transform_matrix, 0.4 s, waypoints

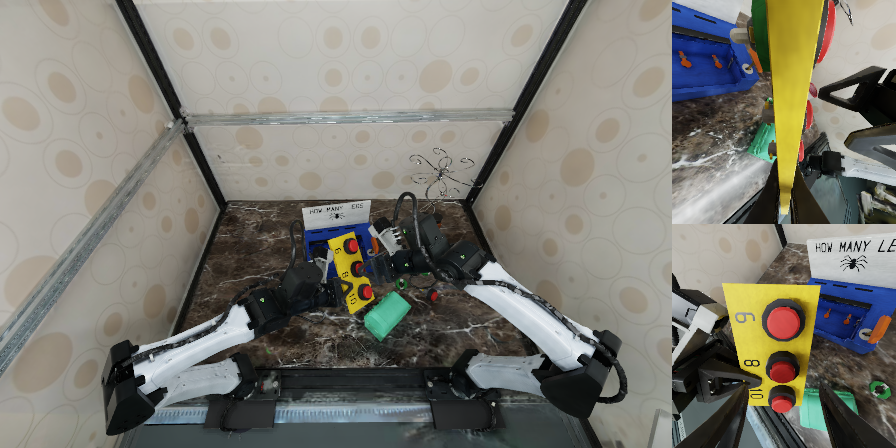R 229 -47 287, 32 67 -67, 62 -68 -38, 71. L 192 14 242, 47 -73 -50, -31 -67 68, 8. Camera -135 40 883, 65 1 -76, 0 -100 -1
right matrix: 0.715 0.621 0.322 0.229 0.294 -0.684 0.668 -0.047 0.635 -0.383 -0.671 0.287; gripper: 0.071
left matrix: 0.828 -0.307 0.470 0.192 0.166 -0.666 -0.727 0.014 0.536 0.680 -0.501 0.242; gripper: 0.008

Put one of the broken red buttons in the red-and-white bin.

right matrix: 0.743 0.599 0.298 0.236 0.276 -0.680 0.679 -0.020 0.610 -0.422 -0.671 0.257; gripper: 0.072
left matrix: 0.828 -0.307 0.470 0.192 0.166 -0.666 -0.727 0.014 0.536 0.680 -0.500 0.242; gripper: 0.000
